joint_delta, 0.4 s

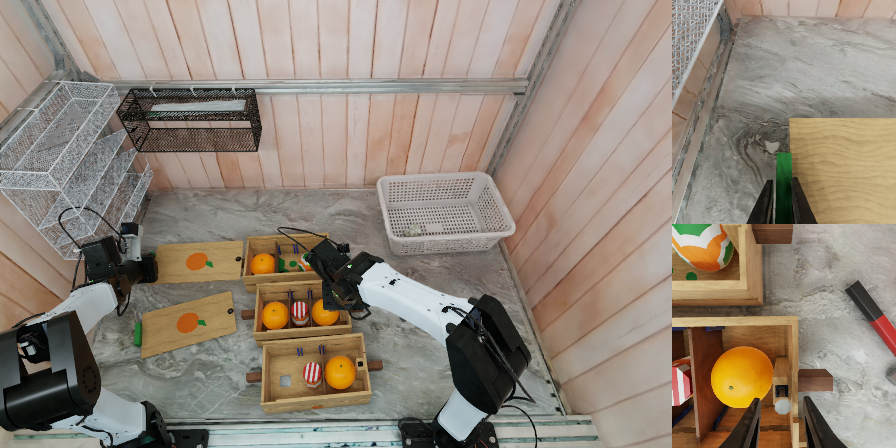R joints 43 95 70 -50 13 39, 286 -90 106, 35 2 -94, 5 -100 -1, 32. L joints 20 88 47 1 12 11, 408 413 103, 76 6 -64, 6 -100 -2, 11. Camera -119 -62 882, 63 -1 -77, -2 -100 0

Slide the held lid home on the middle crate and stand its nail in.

R500511496507499500499 L500500500500500500494
